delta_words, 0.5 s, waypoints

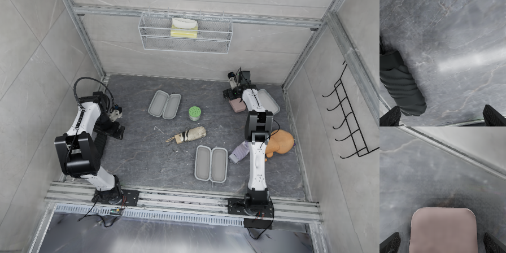R 272 957 801, -14 80 58, 93 -9 36, 93. L -355 878 469, 1 100 -2, 95 -2 -31, 93. Camera 985, 2 86 51, 100 -2 0

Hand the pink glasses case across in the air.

R left 1 down 4 away 14 tipaway 2 open 1 L right 71 up 4 away 10 tipaway 1 cw 9 tipleft 1 open 1
